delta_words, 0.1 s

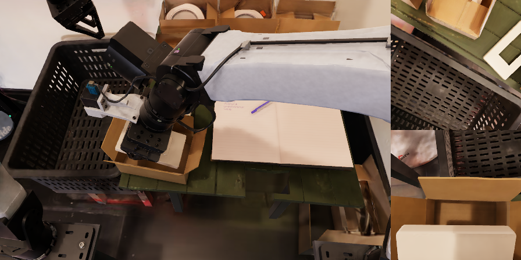R -121 446 258, -47 88 7, 18 2 98, 72. L -214 355 465, 30 94 14, 44 -1 -90, 41. Camera 550, -3 85 52, 100 4 0

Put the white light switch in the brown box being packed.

R left 7 up 13 away 7 tipaway 2 cw 1 tipleft 5 close 6 L tipaway 0 close 1
